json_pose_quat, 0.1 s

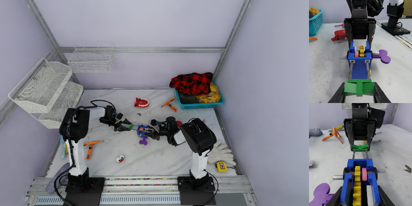R 298 -26 80, 20 95 -25, 98 -21 -1, 47. L 322 87 85, -21 -95 -25, -98 21 2, 39. Camera -105 -70 883, 62 -1 -79, -1 -100 1
{"right": {"position": [0.298, -0.026, 0.080], "rotation": [0.389, -0.618, -0.493, -0.473], "gripper": 0.047}, "left": {"position": [0.322, 0.087, 0.085], "rotation": [0.479, 0.502, -0.612, 0.379], "gripper": 0.039}}

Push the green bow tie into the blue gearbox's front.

{"right": {"position": [0.298, -0.025, 0.082], "rotation": [0.390, -0.614, -0.497, -0.473], "gripper": 0.000}, "left": {"position": [0.320, 0.087, 0.086], "rotation": [0.472, 0.501, -0.618, 0.379], "gripper": 0.000}}
